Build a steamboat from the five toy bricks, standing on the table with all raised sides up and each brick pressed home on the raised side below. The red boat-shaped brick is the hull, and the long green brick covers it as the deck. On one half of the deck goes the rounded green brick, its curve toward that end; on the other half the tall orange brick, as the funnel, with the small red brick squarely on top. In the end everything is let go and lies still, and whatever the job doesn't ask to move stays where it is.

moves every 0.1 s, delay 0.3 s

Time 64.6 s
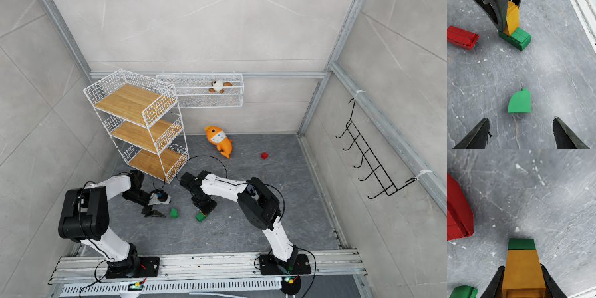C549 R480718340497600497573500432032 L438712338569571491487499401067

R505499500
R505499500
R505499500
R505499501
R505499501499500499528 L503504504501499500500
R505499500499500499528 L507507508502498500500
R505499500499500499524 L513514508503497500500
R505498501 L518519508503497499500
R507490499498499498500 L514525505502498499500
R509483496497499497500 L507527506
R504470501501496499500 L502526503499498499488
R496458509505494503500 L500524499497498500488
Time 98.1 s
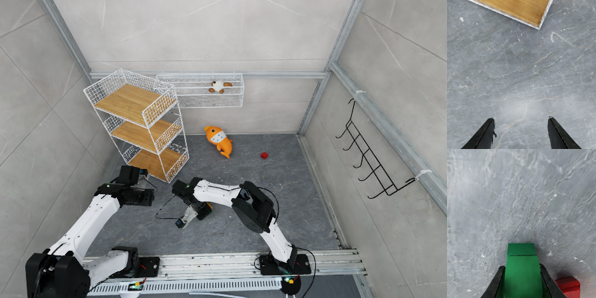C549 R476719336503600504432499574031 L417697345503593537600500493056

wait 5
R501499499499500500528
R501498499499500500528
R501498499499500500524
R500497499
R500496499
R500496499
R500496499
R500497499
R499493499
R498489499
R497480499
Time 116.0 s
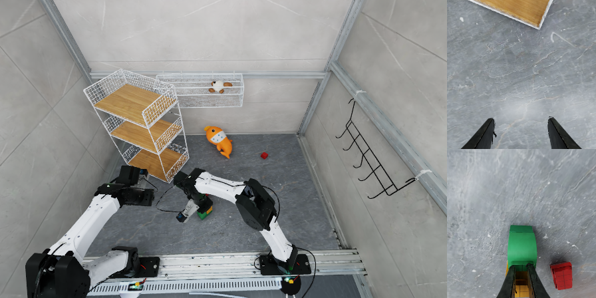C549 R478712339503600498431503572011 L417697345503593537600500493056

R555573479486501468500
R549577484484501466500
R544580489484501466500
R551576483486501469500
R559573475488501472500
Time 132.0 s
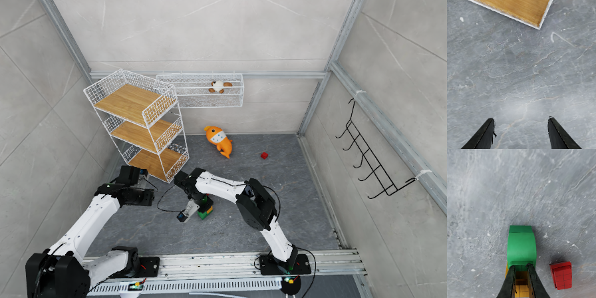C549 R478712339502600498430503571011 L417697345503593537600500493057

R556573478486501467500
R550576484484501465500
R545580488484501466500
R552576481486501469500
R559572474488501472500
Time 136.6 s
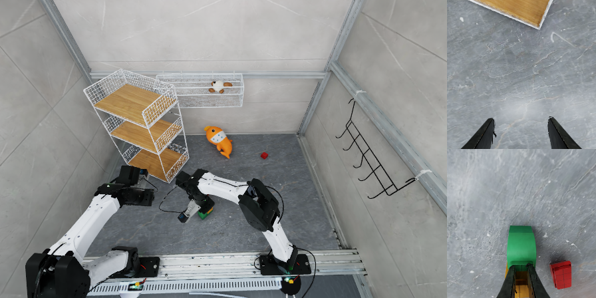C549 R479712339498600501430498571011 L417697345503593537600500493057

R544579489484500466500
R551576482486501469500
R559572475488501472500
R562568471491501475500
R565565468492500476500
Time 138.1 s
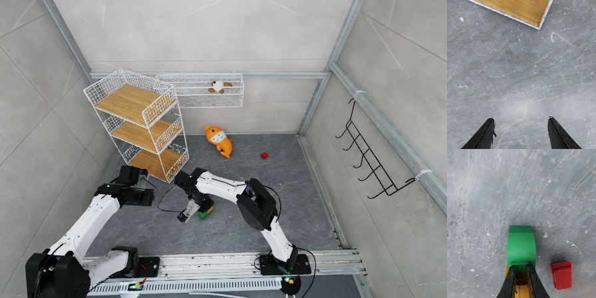C549 R479712339500600499429501571011 L417697345503593537600500493057

R549576484484501466500
R544579489484501466500
R551575482486501469500
R559572475488501472500
R562568471491501475500
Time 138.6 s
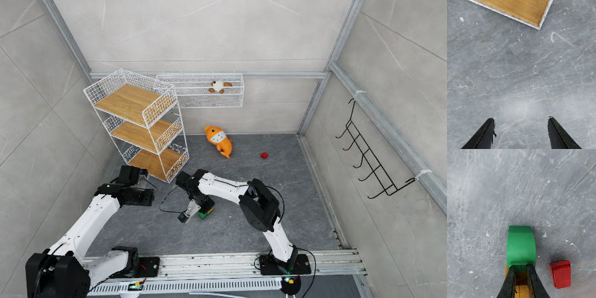C549 R479712339502600498430503571011 L417697345503593537600500493057

R564565468492500476500
R559569473489501472500
R555572478486501468500
R549576484484501466500
R544579489484501466500
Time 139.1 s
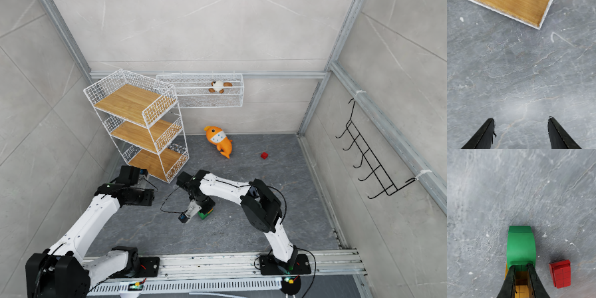C549 R479712339497600502429496571011 L417697345503593537600500493057

R551575482486501469500
R559572475488501472500
R542550480493501483500
R524528488497500491500
R510511493498500496500
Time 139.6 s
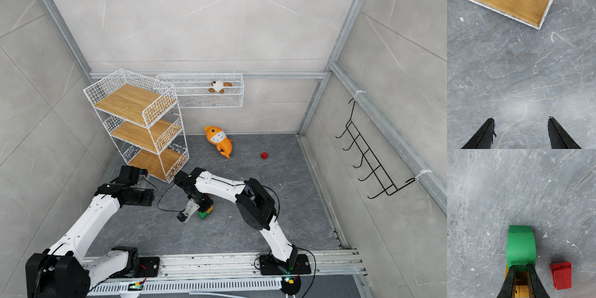C549 R479712339503600498430503571011 L417697345503593537600500493057

R497496498500500502500
R499499498
R500500498
R500501498
R500501498
R500501498
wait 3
R510515496498501494500
R519529494495500489500
R531545490493501483500
R542560485490500476500
R544572487488500472500
R545582490486500468500
R551576483487500470500
R558572476488500472500
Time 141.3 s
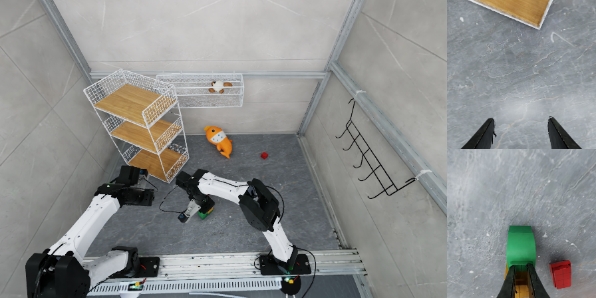C549 R479712339500600499429501571011 L417697345503593537600500493057

R562569472491500476500
R564565469492500476500
R559569474489500473500
R555573480486501468500
R549576485484501466500
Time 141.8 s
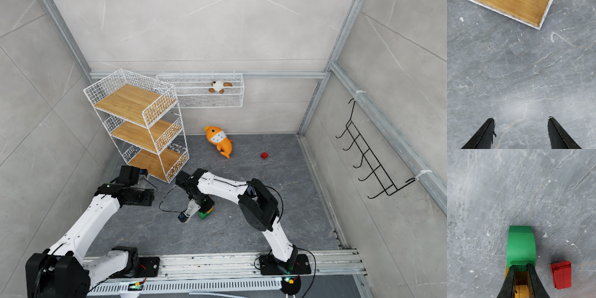C549 R479712339498600501429498571011 L417697345503593537600500493057

R544580490484501466500
R551576483486500469500
R559572476488500472500
R562569472491500475500
R564565469492500476500
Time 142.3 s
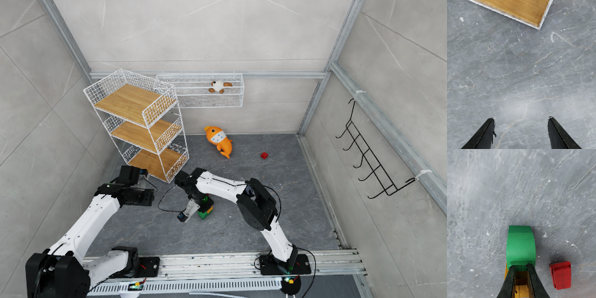C549 R478712339504600497429505571011 L417697345503593537600500493057

R559569474489500473500
R555573479486501468500
R549576485484501466500
R544580490484501466500
R551576483486501469500
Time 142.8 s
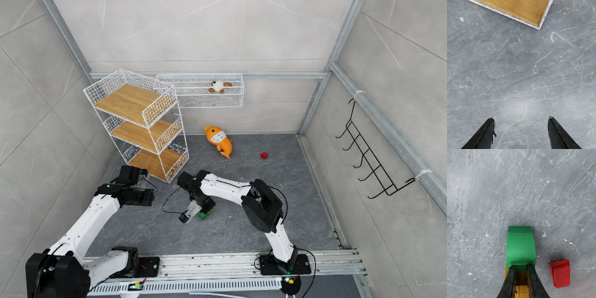C549 R479712339497600501429497571011 L417697345503593537600500493057

R559572476488500472500
R562569471491500476500
R564565469492500477500
R559569474489501473500
R555573479486501468500
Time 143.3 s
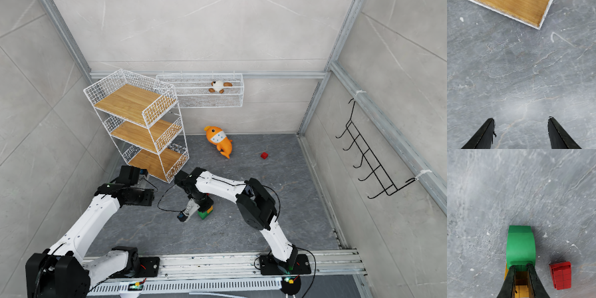C549 R479712339501600499429501571011 L417697345503593537600500493057

R549576485484501466500
R544580490484501466500
R550576483486501469500
R559572476488501472500
R542551481493500483500
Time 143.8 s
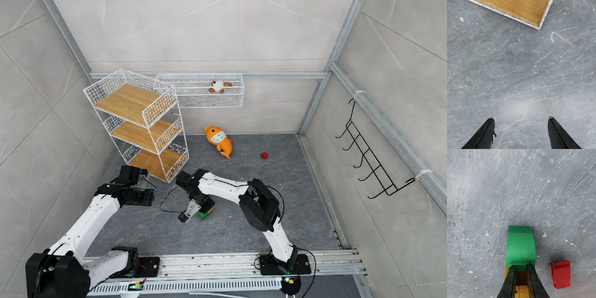C549 R479712339502600498429503571011 L417697345503593537600500493057

R524529488497500491500
R510512494499500496500
R497497499501500502500
hold
hold
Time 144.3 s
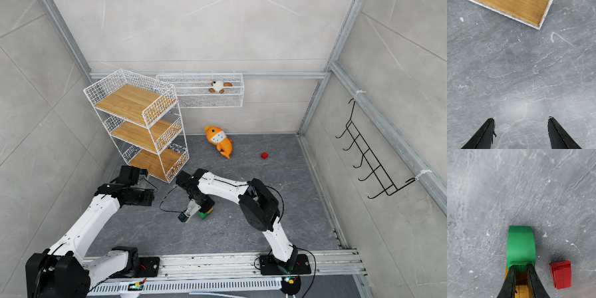C549 R479712339500600499429501571011 L417697345503593537600500493057

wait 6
R504494497499501498500
R507487495498501497500
R507476499497503500500
R506465503497505503500
R518468523496515509540
R533473541495524513540
R548481552495530515539
R551485555496533516518
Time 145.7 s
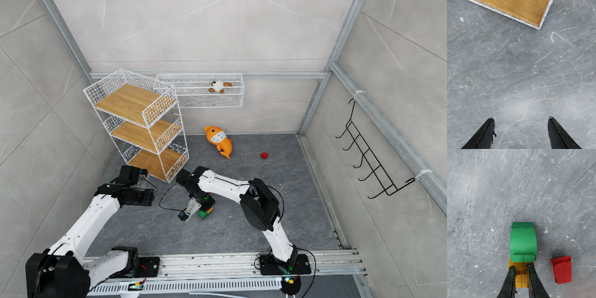C549 R480708341499600496432502573029 L417697345503593537600500493057

R547488551497532518509
R542489550498531519500
R542488551499531521500
R543487554501532521500
R543488555503532521500
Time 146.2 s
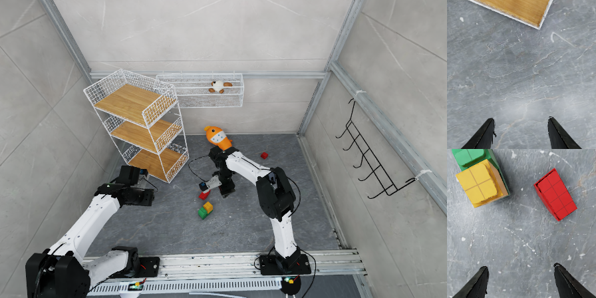C549 R504709364482598491469503595068 L417697345503593537600500493057

R543491555503531521500
R543495555503529520500
R544499556504529520500
R545497559506528519500
R545491563509527519500
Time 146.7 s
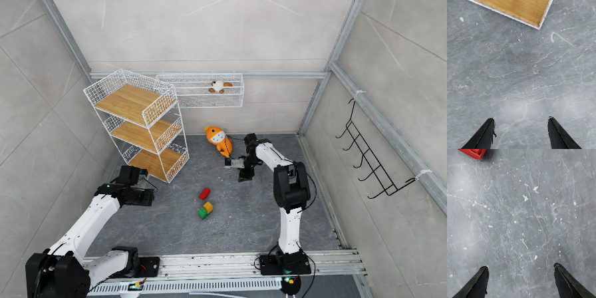C549 R526709386460591504511500599068 L417697345503593537600500493057

R545488566510526518500
R547488566511525517500
R548490564510523515500
R549491562510522514500
R541490552509517510500
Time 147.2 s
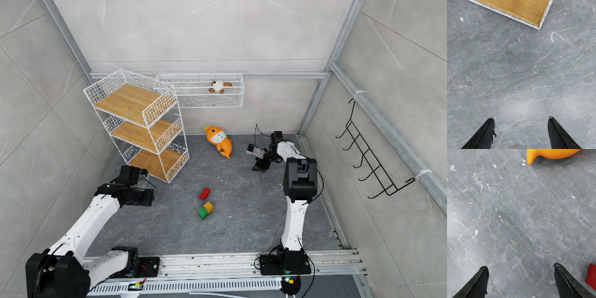C549 R549714407449582525546502589068 L417697345503593537600500493057

R532490541508512508500
R516487526506507505500
R504485516505503504500
R498484509504502503500
R496484509504501503500
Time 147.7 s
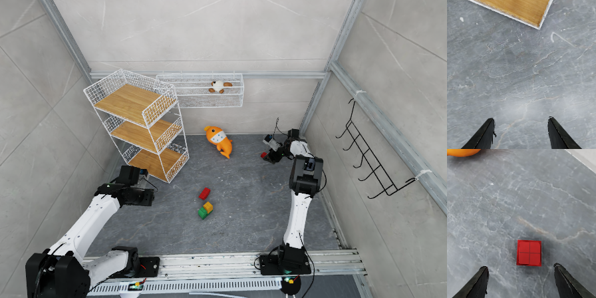C549 R567717424449575541565502576068 L417697345503593537600500493057

R497484509505501502500
R497484508505501502500
R497485508504500502500
R498487506503500501500
R498489504
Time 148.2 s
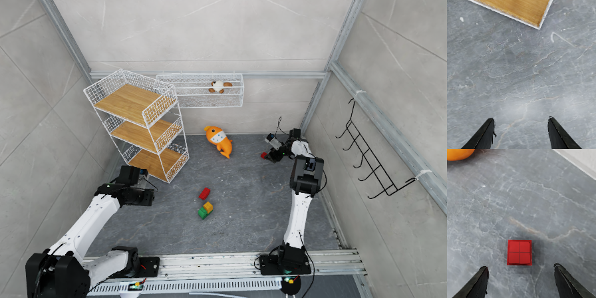C549 R567717425448574543566503575068 L417697345503593537600500493057

R498494500
R498497499
R498497499
R498497499
R499497499
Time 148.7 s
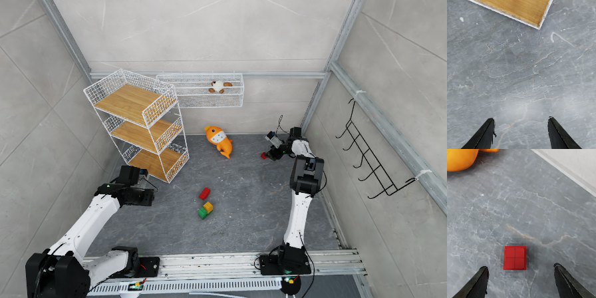C549 R567714427447572545566502575068 L417697345503593537600500493057

R500497499
R501497499
R501497499
R501498499
R501498499
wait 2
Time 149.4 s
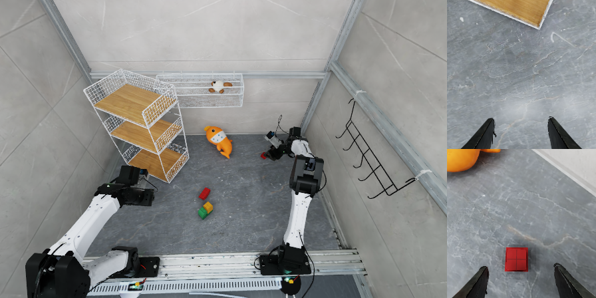C549 R566714427447572545566502575068 L417697345503593537600500493057

R501502499
R501503499
R501503499
R501503499
R498505502501500500500
R496507505
R491512508502501499500
R486516512
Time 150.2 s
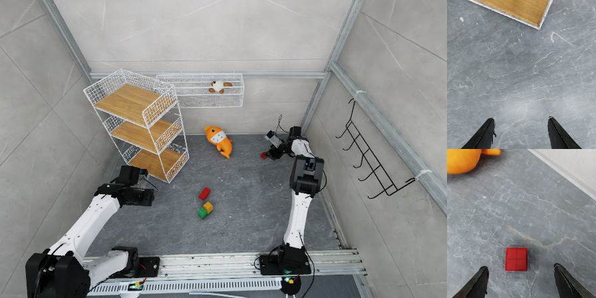C549 R566713427447572545566501575068 L417697345503593537600500493057

R487525509
R492532507501500499500
R499536503498501499488
R503538500496502500488
R503534499496502500494
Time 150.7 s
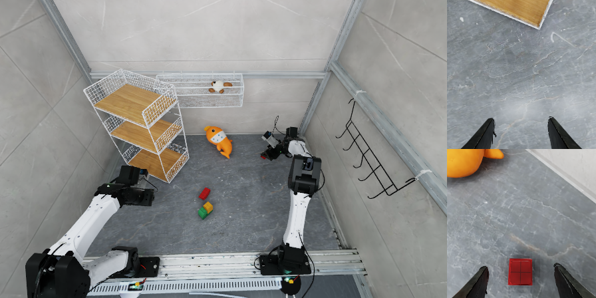C549 R561715429446570546564499576068 L417697345503593537600500493057

R502530499496502500500
R503526500497502499500
R503523501497502499500
R503524500496502500500
R503524499496502500500
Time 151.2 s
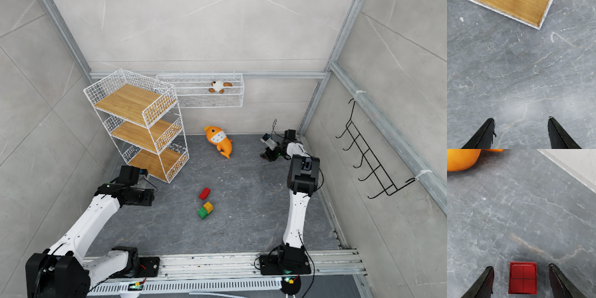C549 R561719429446570546564499576057 L417697345503593537600500493057

R502521499496501499500
R502513500
R502504501
R501499501
R501499501
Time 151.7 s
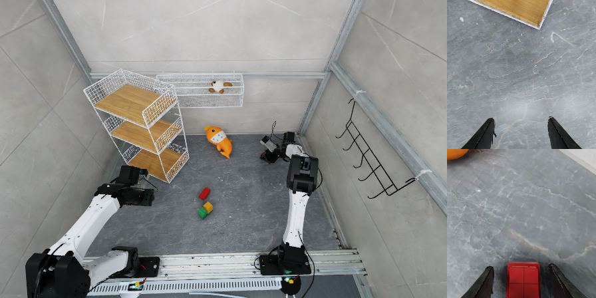C549 R562725428447572544565502576057 L417697345503593537600500493057

hold
R501499501
hold
hold
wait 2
R499498500501500501460
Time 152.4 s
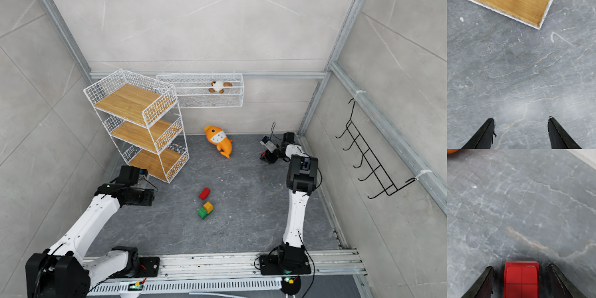C549 R562725428448573545566501575057 L417697345503593537600500493057

R499498500501500501460
R499498500501500501463
R499498500501500501470
R499497500501500501470
R499497500501500501470
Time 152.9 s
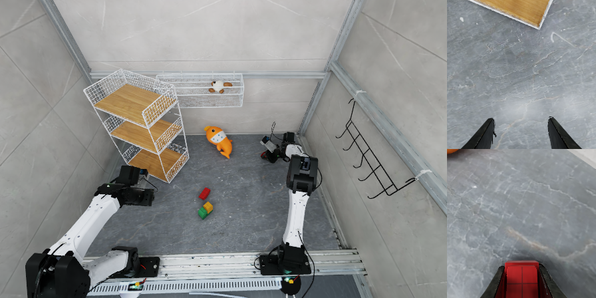C549 R562725428448573545566501575032 L417697345503593537600500493057

R500484501500501501490
R501471501500502501490
R488458491502505501490
R475444482506508500490
R458448466508509499490
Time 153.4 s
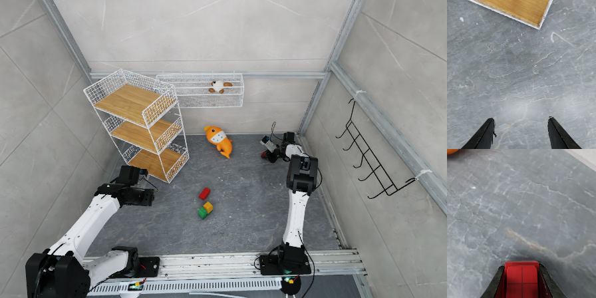C549 R562725428448573544566502575032 L417697345503593537600500493057

R448456462509508498490
R446472458508509499490
R450484456506510499490
R454488455505511499490
R454485457505510499490
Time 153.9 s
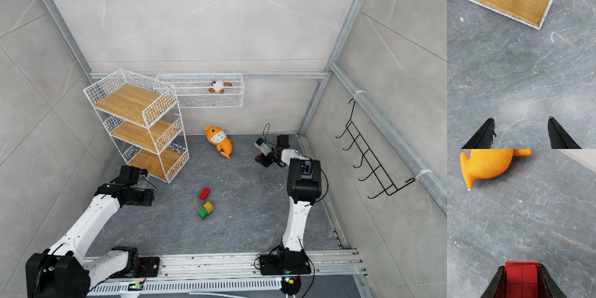C549 R545714410449572547570503571032 L417697345503593537600500493057

R453482458507509499490
R453482458507508499490
R453484457507507500490
R453484458507505501490
R452490461508503502490
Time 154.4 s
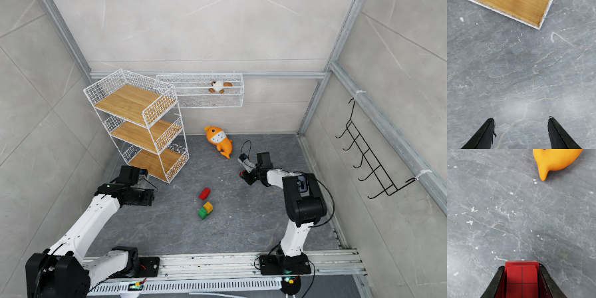C549 R523715384452574547572503569032 L417697345503593537600500493057

R450495463509500503490
R469514475506501502490
R489527487503502500490
R502522503503504500490
R504513509504505500490
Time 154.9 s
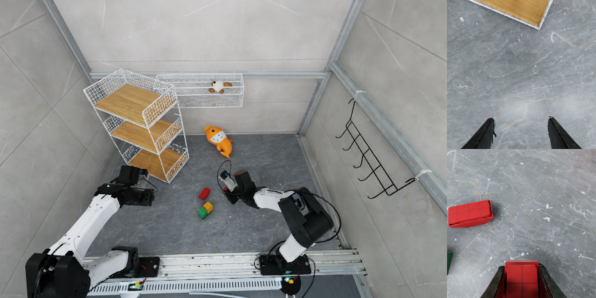C549 R501717360448573544566502575032 L417697345503593537600500493057

R500498512506504501490
R501497511505504501490
R502499508504503500490
R502500507503503500490
R503500506503503500490
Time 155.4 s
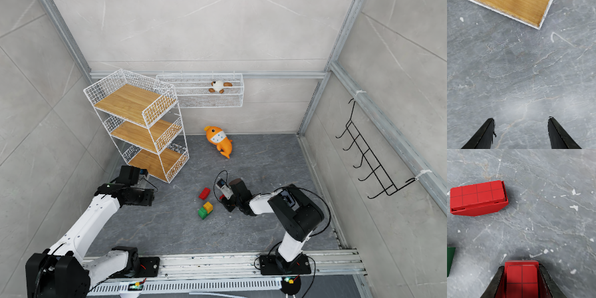C549 R501724359449573545567502574032 L417697345503593537600500494057

R503499506503503499490
R503498506503503499490
R503498506503503499490
R503498506503503499490
R502498505502502500490
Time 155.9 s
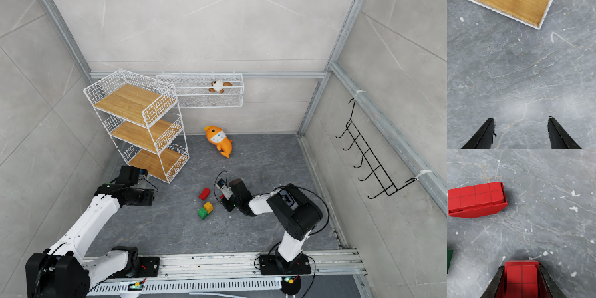C549 R501725360449573545568502574032 L417697345503593537600500494057

R502499503
hold
hold
hold
R501499501500500500528
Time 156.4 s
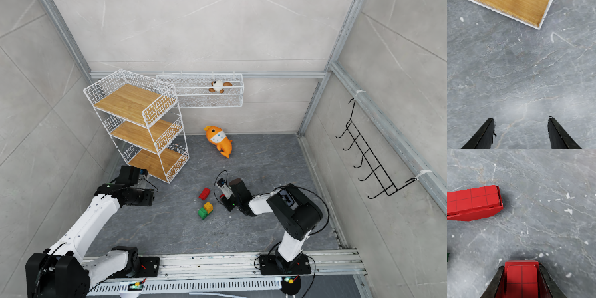C549 R501724361449572548569500573032 L417697345503593537600500494057

R500498500500500500528
R500498500500500500524
R500498500
R502496496498500498500
R505494492495500496500
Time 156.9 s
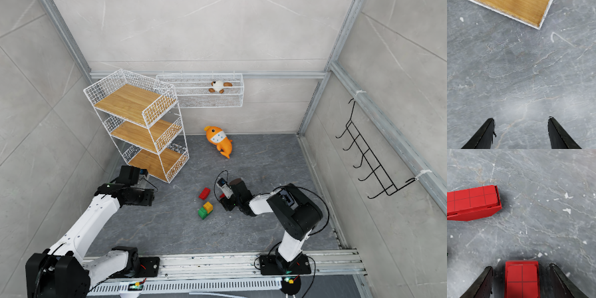C549 R502724361449572548569500572058 L417697345503593537600500494057

R508489488492500493500
R510482487490500491500
R510481488485500485510
R511485486479499479510
R511489485475499476506
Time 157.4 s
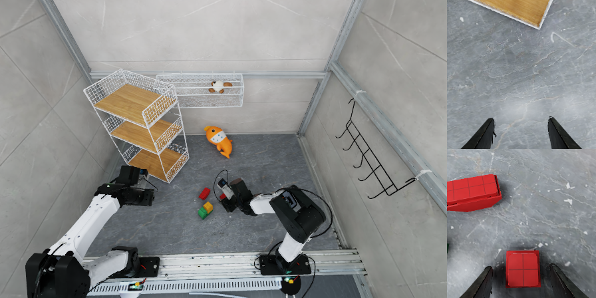C549 R504723358454577544570501572058 L417697345503593537600500494057

R513493482473499474500
R515499476471498472500
R515499473470497471500
R513495476472497472500
R510492480473498474500
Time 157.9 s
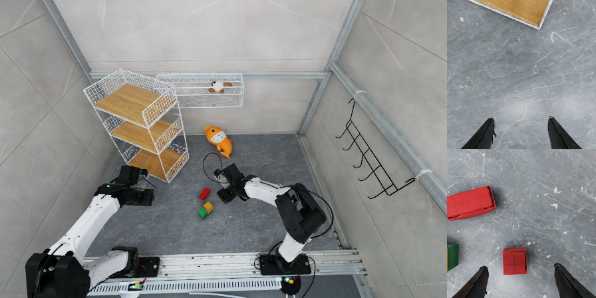C549 R504715362473592527571500570068 L417697345503593537600500494057

R505495487480498480500
R500498492485498486500
R503500489490498490500
R504498487493498493500
R504496486494498495500
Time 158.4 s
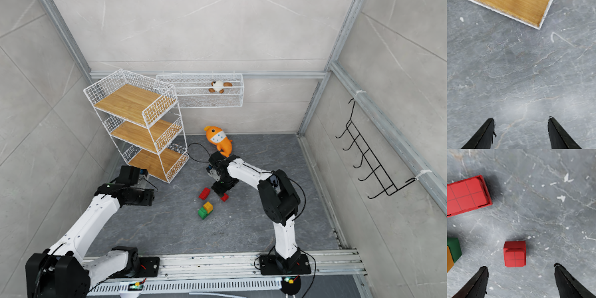C549 R502714364495600506570500571068 L417697345503593537600500494057

R503495488495498496500
R501495490496498497500
R500496491497498497500
R500497492497498498500
R501499494498499498500
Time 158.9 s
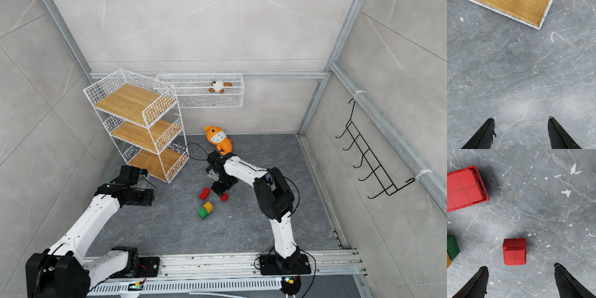C549 R503714362499600502570500571068 L417697345503593537600500494057

R502500497
hold
hold
hold
hold
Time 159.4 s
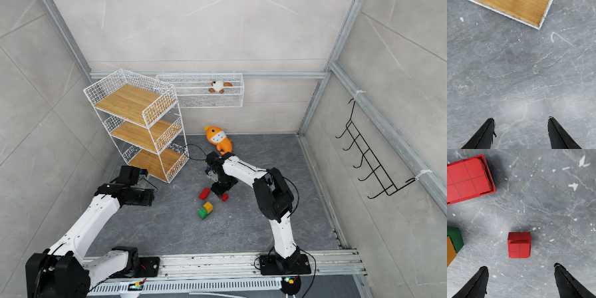C549 R503713360501600499569500572068 L417697345503593537600500494057

hold
R497505503502500502500
R495512504503499503500
R496524503503499503500
R499535499
R502536495499499499488
R503531493498499499488
R502519496499499500493
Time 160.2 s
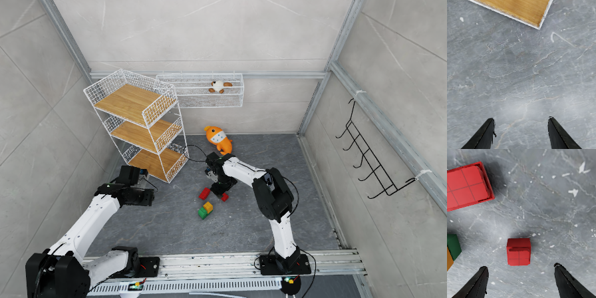C549 R503718361499600501569499572068 L417697345503593537600500494057

R502510497
R501506499
R501505498
R502505497
R503505496
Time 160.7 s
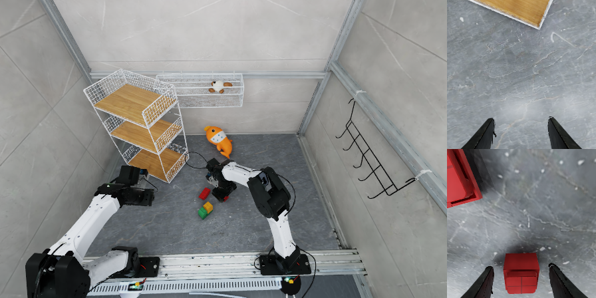C549 R503724360500600500569500572057 L417697345503593537600500494057

R502505496
R501502498
hold
hold
R500498500500500500460
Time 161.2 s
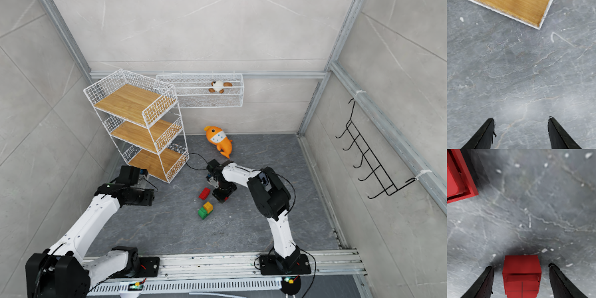C549 R504725359501600500569500572057 L417697345503593537600500494057

R501495500500500500460
R501495500500500500463
R501495500500500500470
R501495500500500500470
R501495500500500500470
